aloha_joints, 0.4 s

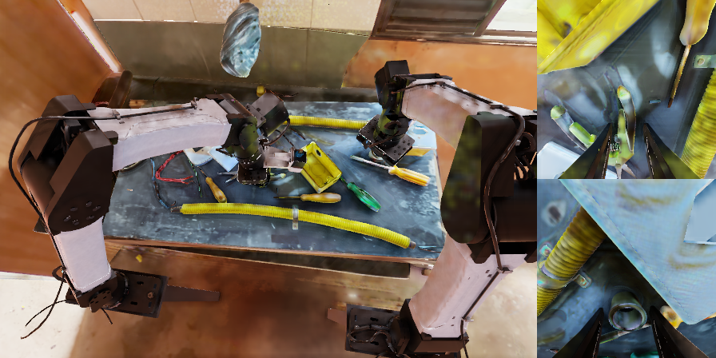R joints 8 118 82 -50 6 48, 395 -258 21, 9 -8 -99, -64 -76 0, 61. L joints -40 120 84 -48 7 44, 302 19 16, 0 -16 -99, -100 -9 1, 43. Camera 30 -72 638, 39 11 -91, 14 -99 -6
[-0.701, 2.092, 1.469, -0.841, 0.122, 0.768, 0.45, 0.144, 2.057, 1.434, -0.869, 0.097, 0.838, 0.64]

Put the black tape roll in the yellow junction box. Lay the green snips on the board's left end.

[-0.701, 2.092, 1.463, -0.839, 0.122, 0.768, 0.23, 0.147, 2.052, 1.428, -0.864, 0.104, 0.841, 0.42]
